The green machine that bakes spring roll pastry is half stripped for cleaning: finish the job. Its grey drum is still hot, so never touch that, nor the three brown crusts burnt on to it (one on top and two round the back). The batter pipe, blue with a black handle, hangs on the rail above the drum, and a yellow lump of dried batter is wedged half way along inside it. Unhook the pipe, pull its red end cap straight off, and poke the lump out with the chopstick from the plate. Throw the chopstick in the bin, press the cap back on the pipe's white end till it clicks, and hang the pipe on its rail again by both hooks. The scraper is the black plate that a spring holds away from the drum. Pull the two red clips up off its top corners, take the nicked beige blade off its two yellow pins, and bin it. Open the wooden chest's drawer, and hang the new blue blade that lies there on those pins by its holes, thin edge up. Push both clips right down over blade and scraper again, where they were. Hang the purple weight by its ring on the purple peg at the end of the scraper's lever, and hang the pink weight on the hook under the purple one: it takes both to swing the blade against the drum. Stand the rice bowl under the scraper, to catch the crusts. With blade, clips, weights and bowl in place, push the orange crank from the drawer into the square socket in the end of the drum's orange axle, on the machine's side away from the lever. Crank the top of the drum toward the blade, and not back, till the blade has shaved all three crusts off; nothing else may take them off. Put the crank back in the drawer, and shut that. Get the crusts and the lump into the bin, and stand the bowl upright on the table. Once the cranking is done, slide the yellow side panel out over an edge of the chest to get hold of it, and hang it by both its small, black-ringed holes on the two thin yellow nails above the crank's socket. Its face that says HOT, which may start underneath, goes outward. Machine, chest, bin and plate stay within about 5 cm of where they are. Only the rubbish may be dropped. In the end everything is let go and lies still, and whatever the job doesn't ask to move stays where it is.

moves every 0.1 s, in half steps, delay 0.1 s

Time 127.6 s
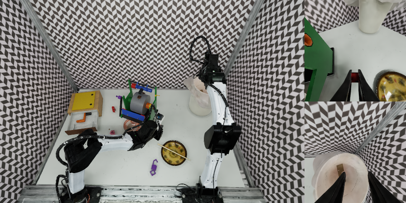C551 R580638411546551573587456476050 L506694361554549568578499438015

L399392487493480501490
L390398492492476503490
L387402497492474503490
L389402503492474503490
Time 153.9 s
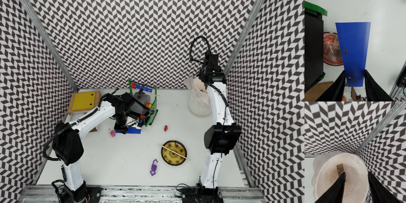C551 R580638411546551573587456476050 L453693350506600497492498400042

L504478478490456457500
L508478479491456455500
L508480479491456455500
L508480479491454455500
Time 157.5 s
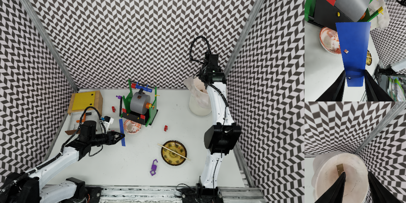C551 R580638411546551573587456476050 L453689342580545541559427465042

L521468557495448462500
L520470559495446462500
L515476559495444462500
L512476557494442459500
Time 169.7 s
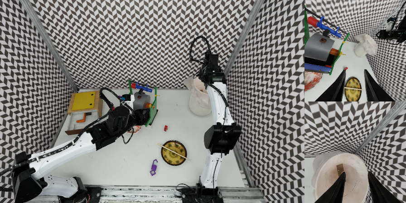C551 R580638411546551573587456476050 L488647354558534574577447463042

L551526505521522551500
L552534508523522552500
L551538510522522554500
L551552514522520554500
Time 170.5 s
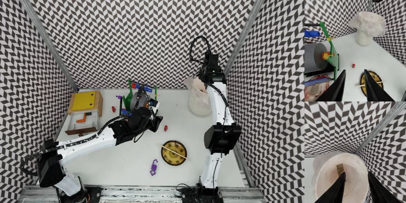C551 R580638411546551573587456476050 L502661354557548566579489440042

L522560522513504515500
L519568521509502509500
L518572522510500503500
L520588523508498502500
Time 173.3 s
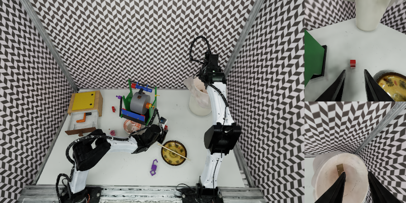C551 R580638411546551573587456476050 L512704360555549567578498437042

L497496505
L498496504
hold
hold
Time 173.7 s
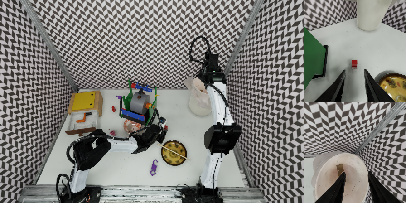C551 R580638411546551573587456476050 L511704361555549568578499438042

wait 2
L506508510500504500500
L509516522500508500500
L517524529500508500500
L525520526500508500500
L535504520502508496500
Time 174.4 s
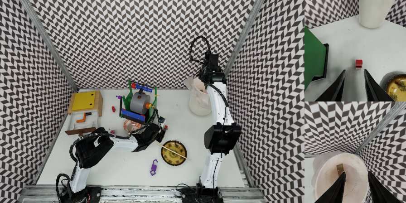C551 R580638411546551573587456476050 L510709364553551568578501438042

L533488510504508493500
L531486509502506492500
L530492508501506494500
L530496511501506494500
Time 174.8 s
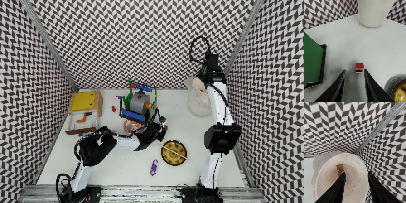C551 R580638411546551573587456476050 L512711366554550567578501437042

L528500512500506496500
L528500512500504496500
L524494510501504494500
L521490506501504494500
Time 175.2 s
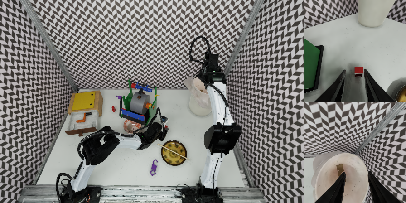C551 R580638411546551573587456476050 L514713367555551567577501436042

L516488504500504496500
L516488504500504496500
L516488504500504496500
L516488504500504496500
L514490503
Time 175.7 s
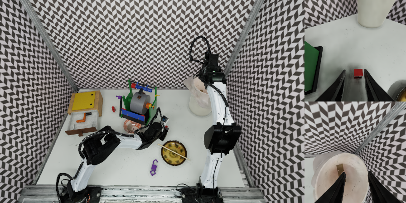C551 R580638411546551573587456476050 L515712368555550567577500436042

L507498499
L503504499
L499506497
L498504499
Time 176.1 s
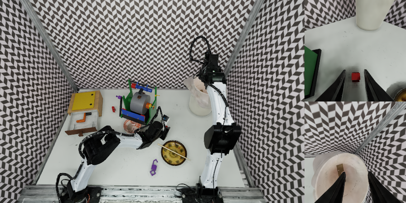C551 R580638411546551573587456476050 L516711368557549566576499435042

hold
L498502499500500500460
L498500499500500500460
L498500499500500500480
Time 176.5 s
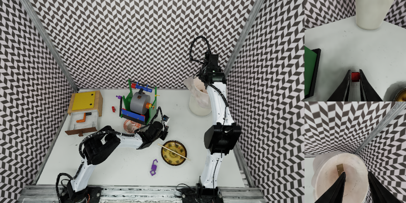C551 R580638411546551573587456476050 L516711368557549566576499435018

L498500499500500500486
L498500499500500500486
L498500499500500500486
L496470498
L495438497500498500490
L473402487496492503490
L457364478496486503490
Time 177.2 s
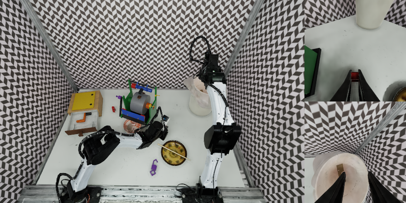C551 R580638411546551573587456476050 L516711367556551565576500435015

L445334472496480498490
L433332469496476498490
L426354461492474503490
L424374455489474508490
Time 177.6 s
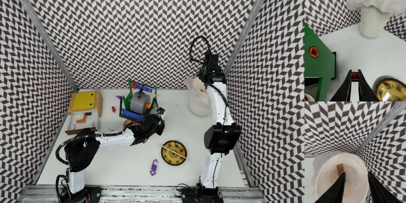C551 R580638411546551573587456476050 L508688365551552569581499441015

L419378461490474506490
L411376469492474503490
L406394491497476496490
L403416510502480492490
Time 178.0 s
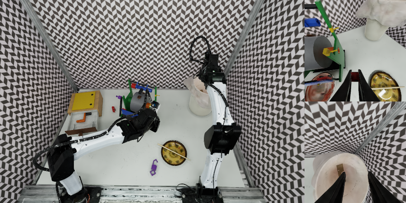C551 R580638411546551573587456476050 L498670360544555571586498449016

L408436523505482489490
L412476528504486493490
L430506519501492498490
L450518511500496500490
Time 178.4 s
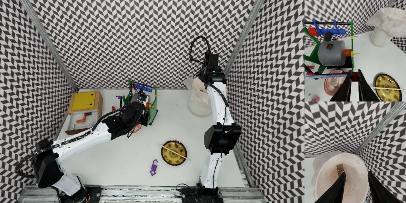C551 R580638411546551573587456476050 L483663365538554576591496458016

L464510509
L484496510504500496490
L497484514505500494490
L505476512505500494490
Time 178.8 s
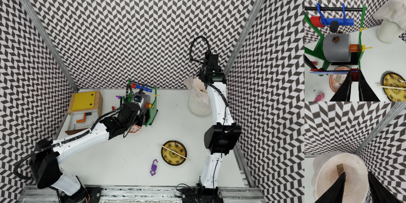C551 R580638411546551573587456476050 L478669367535557575591497459016

L508482511505500494490
L511486514504500496490
L513488520
L514488521504498497490
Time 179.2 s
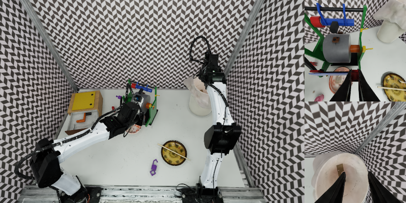C551 R580638411546551573587456476050 L479670368535557574591497459016

L512484521504498496490
L510484516
L504484511
L504482506
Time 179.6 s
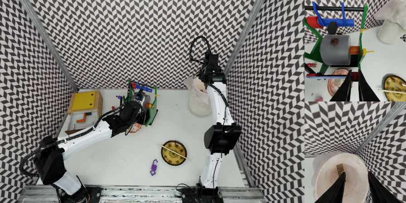C551 R580638411546551573587456476050 L480670370535557574591497460016

L504482504
L504482504
L504482504
L504484504
L504484504
L503490504
L502494501
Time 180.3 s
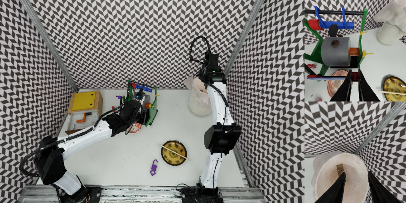C551 R580638411546551573587456476050 L480669371535556575591496460016

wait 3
L495502502
L491506504499498502490
L491506504
L492506503
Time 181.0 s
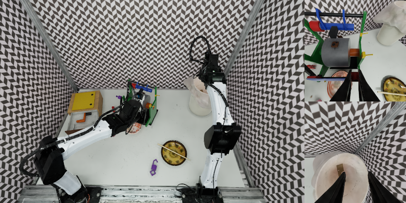C551 R580638411546551573587456476050 L480668371536555576592496460016

L495510502
L496512500
L496518500497498505490
L496524500495498506490
L494530499495498506490
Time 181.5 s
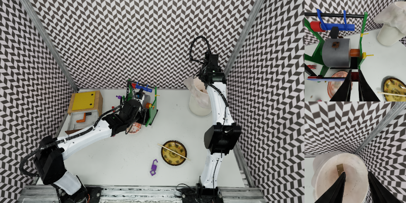C551 R580638411546551573587456476050 L480668371535555576592496460016

L495532497494500508490
L493534496494500508490
L492538494491500509490
L491544491490500511490
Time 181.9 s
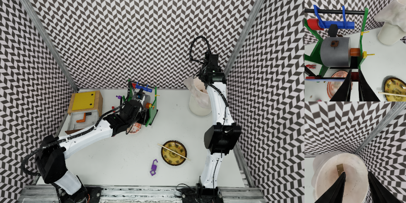C551 R580638411546551573587456476050 L480670372535556575592497460016

L489550490490500511490
L488552487489500513490
L487556485487500513490
L487554487487500512490
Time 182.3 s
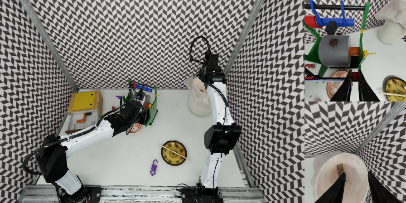C551 R580638411546551573587456476050 L481672372534557575592497460016

L485556486487500513490
L486562484486500515490
L487564482486500515490
L485568481483500516490
L482568482483500516490
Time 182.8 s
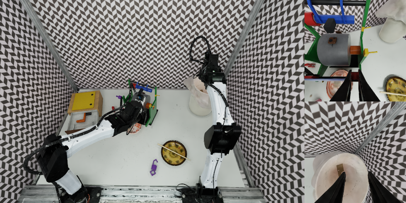C551 R580638411546551573587456476050 L480673371533559574592498460016

L482566482485500517490
L486558484487502513490
L486550484487502512490
L486548484490500511490
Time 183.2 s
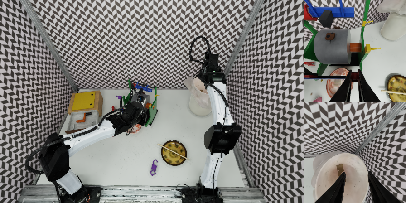C551 R580638411546551573587456476050 L480676371532561572592499460016

L488546483490502511490
L488546483488502510490
L487540487490500511490
L487540485488500510490
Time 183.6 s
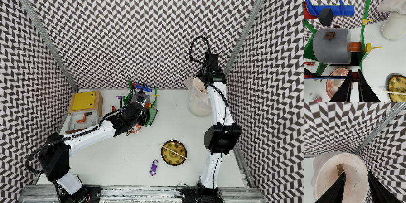C551 R580638411546551573587456476050 L480677371532561573592499460016

L487540485488502510490
L487538485488500510490
L487538485488502510490
L490528488492500507490
L493518492495500506490
L496510496496500503490
L498502499499500502490
L496502498
L498504499
L496504498
L498504499
L499504497
L498504499
L498504499
L498504499
L499502497
L498502499499500502526
L498502499499500502526
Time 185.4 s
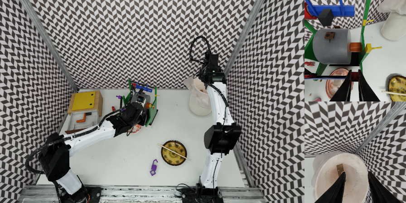C551 R580638411546551573587456476050 L480677371532561573592499460017

L500500500500500500521
L503492504
L503492504
L503492504
L503492504
L503492504
L503492504
L503492504
L503492504
L503492504
L503492504
L503492504
L504492502
L502494501
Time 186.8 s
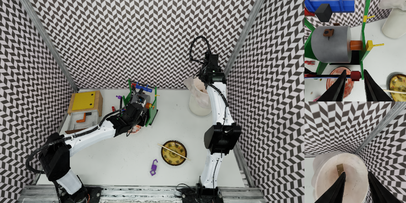C551 R580638411546551573587456476050 L479678371531562572592500460040

L502494501
L500496500
hold
hold
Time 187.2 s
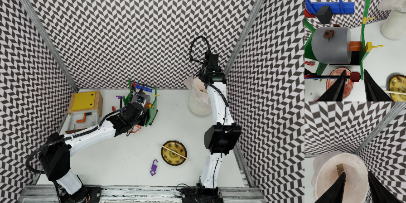C551 R580638411546551573587456476050 L480678371532561572592500460040

L496488491
L493478483
L487466473
L482456464
L479448461
L481448457
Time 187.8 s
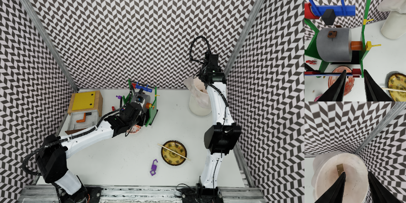C551 R580638411546551573587456476050 L478674369532561572592500460040

L456458458499496502500
L430464461501492503500
L430474470501492503500
L420482480502490501500
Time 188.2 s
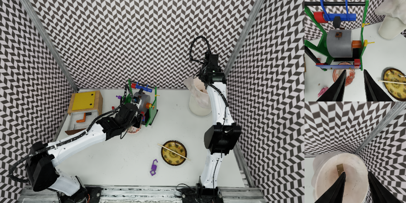C551 R580638411546551573587456476050 L474668363533560573592499460040

L413492495504490502500
L408502496504490502500
L419508511506492501500
L434512525508494497500
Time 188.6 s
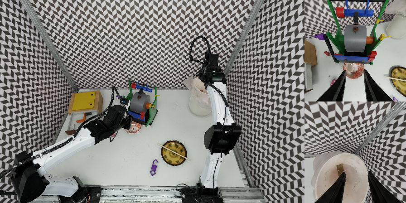C551 R580638411546551573587456476050 L459669362527561575594500467040

L442522536511496496500
L446526540511496496500
L450522542513498496500
L453514546514498494500
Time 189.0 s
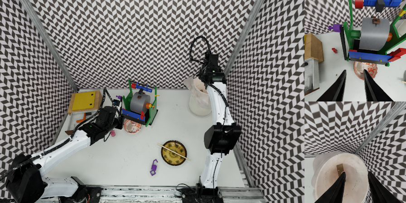C551 R580638411546551573587456476050 L447677367521560577596501473040

L453516548516498495500
L454522551513498496500
L457530550513498496500
L458534553513498497500
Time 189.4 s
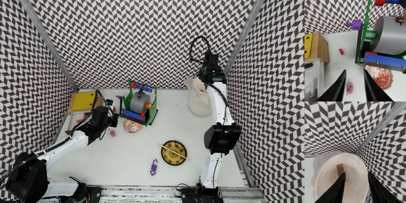C551 R580638411546551573587456476050 L436682374518556581598500479040

L461534555513500497500
L466532559513500497500
L472534564513500496500
L480536566513502497500
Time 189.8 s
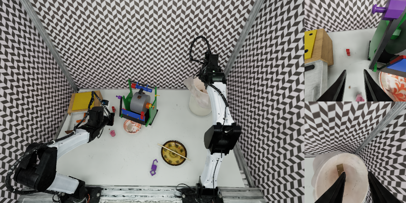C551 R580638411546551573587456476050 L427691381514555583599500484040

L486532564513502497500
L495514549513502497500
L500500549514504498500
L504490551515504496500
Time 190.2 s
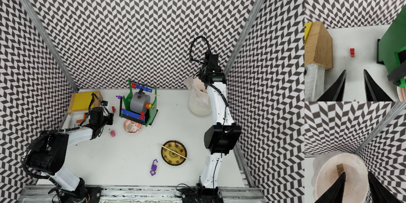C551 R580638411546551573587456476050 L423701388512555583599500485040

L501492552513502497500
L499494547510502498500
L503492539510502498500
L503490535510502498500
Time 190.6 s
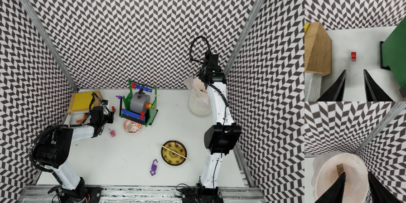C551 R580638411546551573587456476050 L422703393512553584599500486040

L504492533510502498500
L503492530507502499500
L502492532507502499500
L501490530507502499500
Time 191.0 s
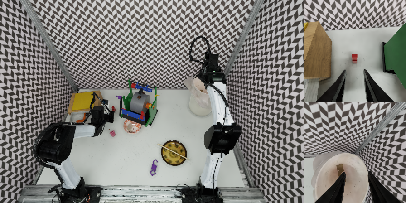C551 R580638411546551573587456476050 L422705395512552585599499486040

L503488526507502499500
L504488520507504499500
L504486518507504499500
L505486516506504501500
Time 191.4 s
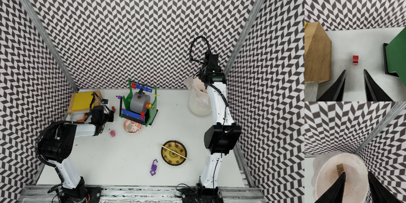C551 R580638411546551573587456476050 L422705397512551585599499486040

L505488516
L506490514
L504490513
L503492508
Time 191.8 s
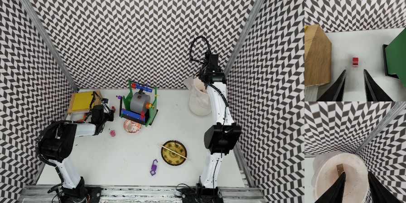C551 R580638411546551573587456476050 L422705398513550586599500485040

L503496504
hold
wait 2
L502508514
L503516526498504499500
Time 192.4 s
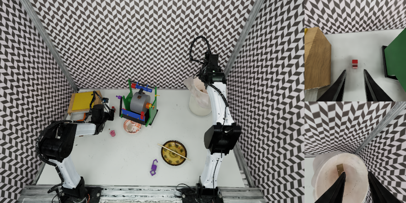C551 R580638411546551573587456476050 L422704399513549586599500485040

L502514523
L501516521
L503516517
L505518521
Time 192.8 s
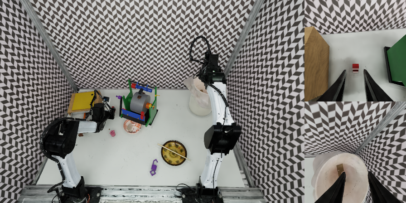C551 R580638411546551573587456476050 L423706403515549586599500484040

L504514513
L504510511
L504506511
L503508513
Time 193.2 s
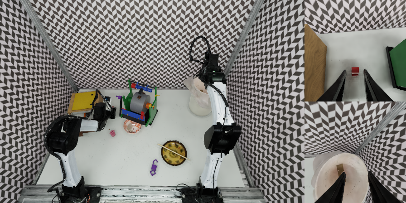C551 R580638411546551573587456476050 L423709406515550585599500483040

L503510513
L503512513
L502508510
L502504505
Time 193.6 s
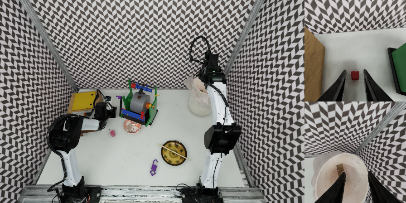C551 R580638411546551573587456476050 L424711408515550586599500483040

hold
hold
hold
L500500500503500499461
L500500500503500499461
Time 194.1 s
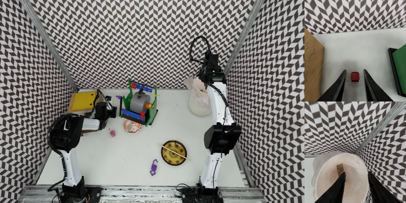C551 R580638411546551573587456476050 L424711408515549586599499483030

L500502500500500500482
L501506498498500499486
L500506496498500499486
L499504497498500499486
L499504497
L499504497
L499504497
L499504497
hold
L499502497
L499504497
hold
L499504497
L499504497
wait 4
L498472495
L498442490
L494416459
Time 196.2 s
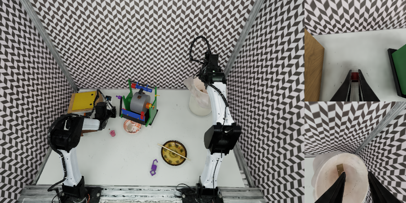C551 R580638411546551573587456476050 L424711408515549586598499483016

L489388432
L500372415504502500490
L513372412504506500490
L534382414502512501490
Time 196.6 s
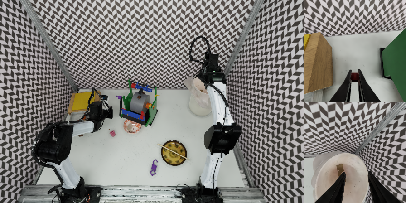C551 R580638411546551573587456476050 L422696398515549586598499483016

L550394413497516501490
L561400414495518502490
L559404413492518503490
L568404427492520503490
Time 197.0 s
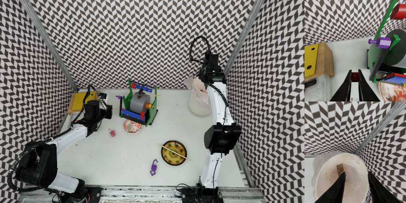C551 R580638411546551573587456476050 L429680386523548585597499475016

L579398441495520502490
L581418467497518501490
L569446483497512501490
L548468497496506503490
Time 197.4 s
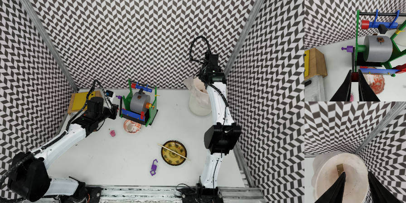C551 R580638411546551573587456476050 L443668379533550580593498462016

L533480505
L522486513
L514486516502498501490
L509480518
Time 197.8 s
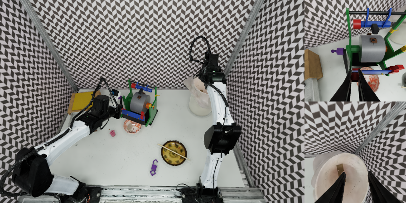C551 R580638411546551573587456476050 L449669379535554576592498460016

L509476518504498500490
L508472520
L510472521504498500490
L510476521
